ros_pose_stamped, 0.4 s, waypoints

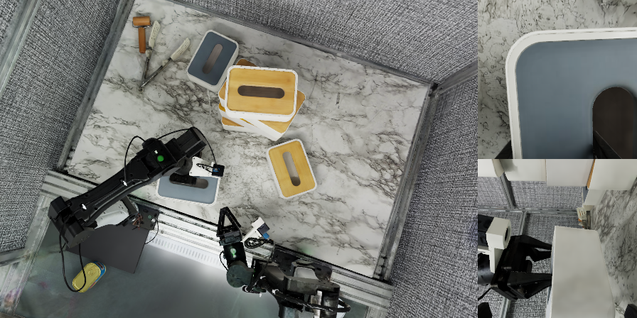R 110 -8 162, 85 53 -1, 1 -3 -100, 93. L 200 115 161, -1 -29 -96, -99 -13 5, 50. Camera 167 -29 1199, 10 3 -99, 31 -95 0
right_pose: {position: {x: 0.1096, y: -0.0079, z: 0.1617}, orientation: {x: -0.627, y: 0.334, z: -0.353, w: 0.609}}
right_gripper: {position: 0.0932}
left_pose: {position: {x: 0.1999, y: 0.1154, z: 0.1612}, orientation: {x: 0.747, y: -0.649, z: 0.093, w: 0.112}}
left_gripper: {position: 0.0497}

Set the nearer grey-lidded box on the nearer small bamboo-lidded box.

right_pose: {position: {x: 0.0981, y: 0.0012, z: 0.1632}, orientation: {x: -0.629, y: 0.329, z: -0.339, w: 0.617}}
right_gripper: {position: 0.0938}
left_pose: {position: {x: 0.2046, y: 0.1023, z: 0.1799}, orientation: {x: 0.744, y: -0.647, z: 0.123, w: 0.114}}
left_gripper: {position: 0.0318}
